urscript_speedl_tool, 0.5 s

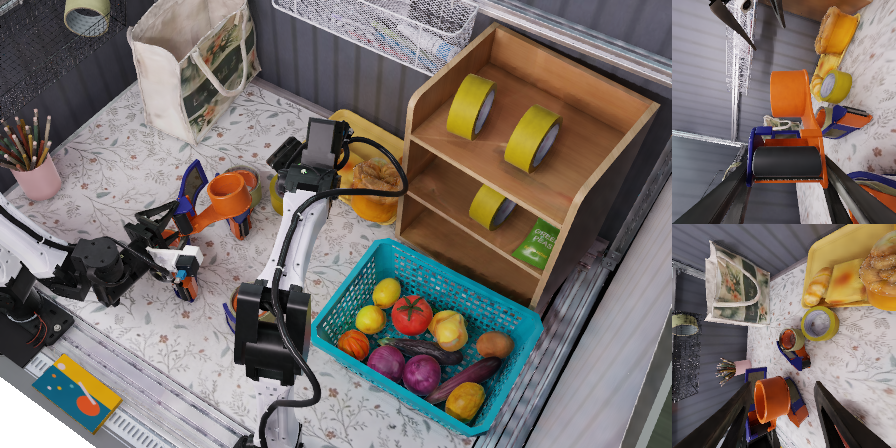R -88 1004 853, -32 63 70, 64 70 -34, 64. L -292 1069 786, 59 2 81, 17 97 -15, 61. Camera 1248, 0 81 59, 100 1 0

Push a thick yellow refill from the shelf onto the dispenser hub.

speedl(in_tool([0.008, 0.037, 0.086, -0.50, -0.01, -0.30]), a=5) # right
rq_move(134) # right
speedl(in_tool([-0.044, -0.037, -0.002, 0.07, -0.01, -0.11]), a=5) # left
rq_move(201) # left
